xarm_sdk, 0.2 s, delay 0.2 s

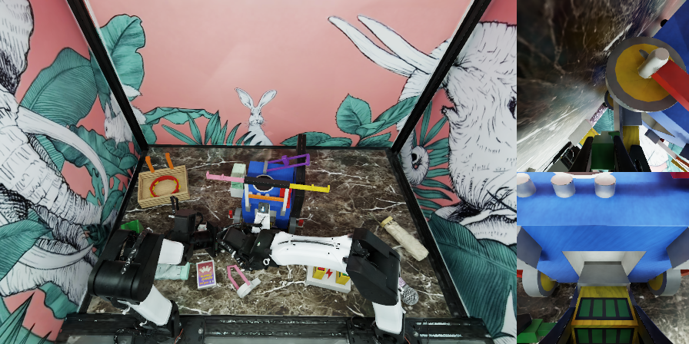R 280 37 107, 78 -12 -61, -14 -99 1, 51. L 281 137 53, 36 -83 -43, 67 -9 74, 18. Camera -122 55 888, 63 0 -77, 0 -100 1
right.set_servo_cartesian([280.0, 36.7, 107.5, 179.0, -52.4, -7.5])
right.set_gripper_position(455)
left.set_servo_cartesian([281.4, 137.4, 53.4, 119.9, 31.3, 40.4])
left.set_gripper_position(161)

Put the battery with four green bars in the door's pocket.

right.set_servo_cartesian([281.5, 34.6, 107.1, 178.7, -52.5, -7.1])
right.set_gripper_position(682)
left.set_servo_cartesian([281.4, 137.5, 53.3, 120.0, 31.2, 40.4])
left.set_gripper_position(43)
